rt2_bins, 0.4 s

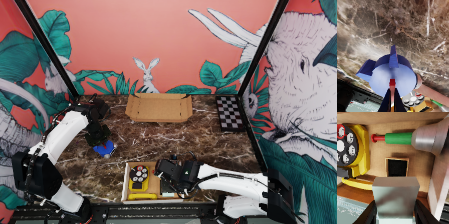R 98 -65 96, 15 26 -95, 5 -97 -25, 50. L 272 240 153, -1 1 -100, 56 -83 -1, 7. Camera -126 -58 870, 64 -1 -77, -1 -100 0

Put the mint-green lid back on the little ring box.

0 128 128 122 128 129 128 152 128 128 128 128 128 128 255
